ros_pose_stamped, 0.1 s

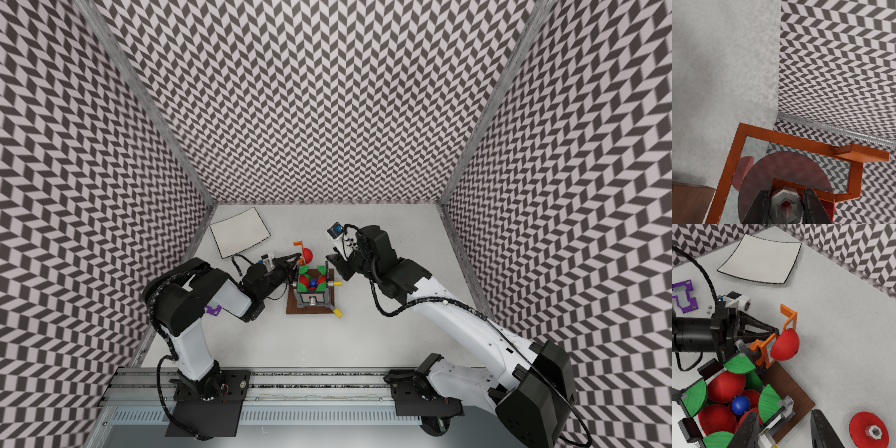R 297 -42 245, 54 65 -53, 76 -65 -1, 30. L 374 88 95, 80 -58 -17, 25 6 97, 19. Camera -45 -55 799, 63 1 -77, 0 -100 -1
right_pose: {position: {x: 0.2968, y: -0.0423, z: 0.2452}, orientation: {x: -0.795, y: -0.367, z: -0.437, w: 0.207}}
right_gripper: {position: 0.0301}
left_pose: {position: {x: 0.3737, y: 0.0877, z: 0.0954}, orientation: {x: 0.645, y: 0.413, z: 0.233, w: 0.599}}
left_gripper: {position: 0.0191}

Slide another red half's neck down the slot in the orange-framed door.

right_pose: {position: {x: 0.2967, y: -0.0423, z: 0.2452}, orientation: {x: -0.795, y: -0.367, z: -0.437, w: 0.207}}
right_gripper: {position: 0.0304}
left_pose: {position: {x: 0.3746, y: 0.0877, z: 0.0954}, orientation: {x: 0.644, y: 0.414, z: 0.233, w: 0.599}}
left_gripper: {position: 0.0313}
